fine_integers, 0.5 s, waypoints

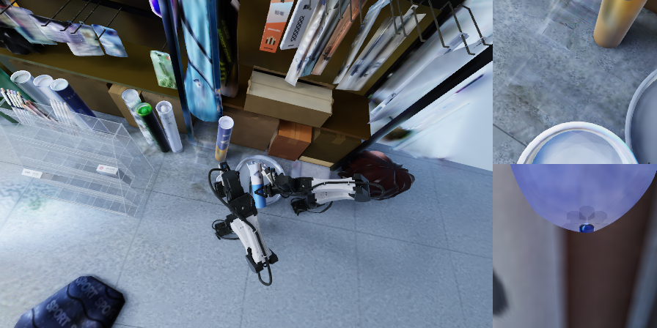R 127 61 132, 28 68 -67, 27 -73 -63, 64. L 175 251 290, 66 6 -75, 9 -100 0, 66. Camera -112 366 1193, 35 -24 -91, -29 -95 14
12728,6057,13235,-23515,-1944,-4773,6350,17494,25055,29018,-29093,-1271,-10967,6635

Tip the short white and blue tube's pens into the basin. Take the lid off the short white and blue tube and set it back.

7265,1690,13389,-23845,-1124,-1818,4521,17519,25054,29071,-29033,-1279,-10998,6090
